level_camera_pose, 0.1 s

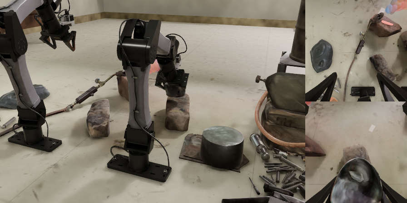R 94 410 1121, 26 79 55, 94 -6 -35, 82. L -371 250 1179, 17 88 43, 92 1 -39, 92. Camera 549, 0 39 92, 100 0 0
R523602530526579555594494465082 L407563545517588543592501461092

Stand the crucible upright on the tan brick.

R524607531525579555594494465077
